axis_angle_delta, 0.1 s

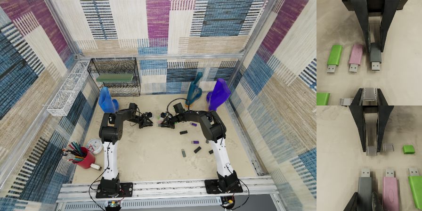R 415 18 13, -1 82 -57, 100 0 -3, 18. L 425 101 20, 1 -82 -57, -100 -1 -2, 17. Camera -120 53 896, 64 -1 -77, -3 -100 -1

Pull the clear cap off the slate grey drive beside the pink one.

right position: 0.2 -0.3 -0.1; rotation: 0.81 -0.46 0.35 1.1; gripper: 2.9
left position: -0.6 0.6 -0.3; rotation: -0.69 0.70 -0.19 2.2; gripper: 0.2
